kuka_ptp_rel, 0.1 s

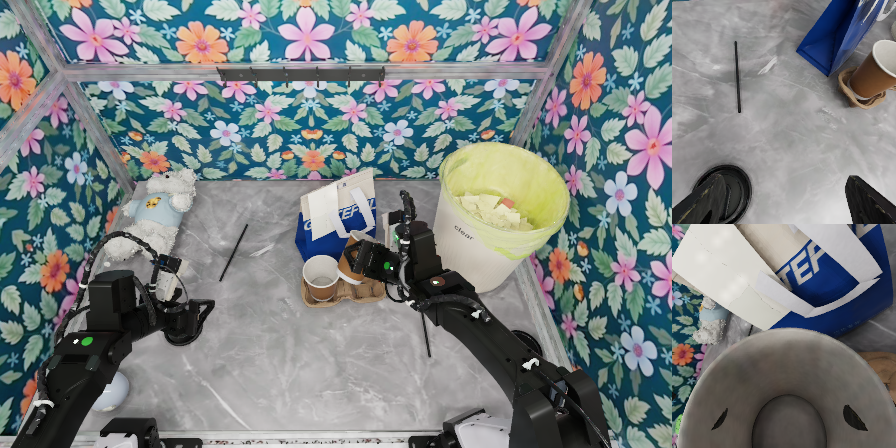R joints 21 73 52 -12 -17 37, 350 -121 198, 63 55 -54, 14 -77 -62, 76. L joints -1 48 37 -31 24 7, 264 233 170, 67 -42 -62, -40 -90 17, 86. Camera -113 -57 895, 62 -1 -78, -1 -100 0

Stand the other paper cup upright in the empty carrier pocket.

R: PTP_REL {A1 -0.37, A2 -0.27, A3 -1.76, A4 2.35, A5 0.93, A6 -2.58}
R: GRIP(73.8)
L: PTP_REL {A1 1.00, A2 1.42, A3 0.68, A4 -2.12, A5 -1.21, A6 1.87}
L: GRIP(84.6)
